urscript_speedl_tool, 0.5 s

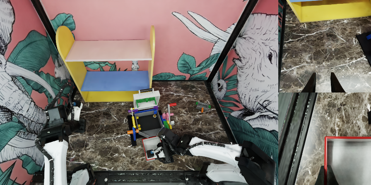R 96 832 214, -51 85 -10, -20 -1 98, 4. L -301 655 348, 6 77 64, 100 0 -10, 24. Camera 878, 0 77 64, 100 0 0

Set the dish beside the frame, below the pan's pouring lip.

speedl(in_tool([-0.003, 0.020, 0.003, 0.00, 0.00, 0.00]), a=5) # right
rq_move(255) # right
speedl(in_tool([0.000, 0.000, 0.000, 0.00, 0.00, 0.00]), a=5) # left
rq_move(190) # left
